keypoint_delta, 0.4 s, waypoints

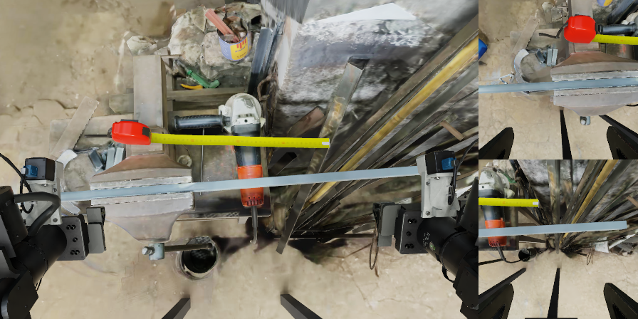R 285 595 65, -4 88 48, 100 2 4, 92. L -254 600 55, -1 87 49, 100 -1 3, 92. Camera 896, 2 97 24, 100 -2 0

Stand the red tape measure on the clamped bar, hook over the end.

L540572652506506484505505496
